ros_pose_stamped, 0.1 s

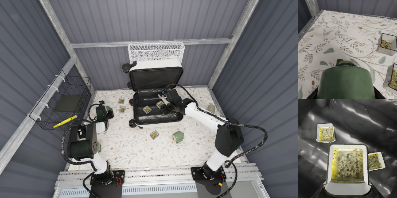R 393 -67 164, 53 32 -78, 54 -84 3, 54. L 439 374 81, 84 18 -52, 22 -98 1, 63. Camera -124 49 873, 65 -1 -76, -4 -100 -2
right_pose: {position: {x: 0.3925, y: -0.0666, z: 0.1638}, orientation: {x: -0.904, y: -0.272, z: -0.319, w: 0.079}}
right_gripper: {position: 0.0538}
left_pose: {position: {x: 0.4387, y: 0.3739, z: 0.0815}, orientation: {x: -0.866, y: -0.099, z: -0.488, w: 0.048}}
left_gripper: {position: 0.0626}

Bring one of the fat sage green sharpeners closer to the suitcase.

right_pose: {position: {x: 0.3493, y: -0.0578, z: 0.2027}, orientation: {x: -0.887, y: -0.313, z: -0.323, w: 0.103}}
right_gripper: {position: 0.0427}
left_pose: {position: {x: 0.4084, y: 0.3653, z: 0.0906}, orientation: {x: -0.861, y: -0.122, z: -0.491, w: 0.061}}
left_gripper: {position: 0.0521}
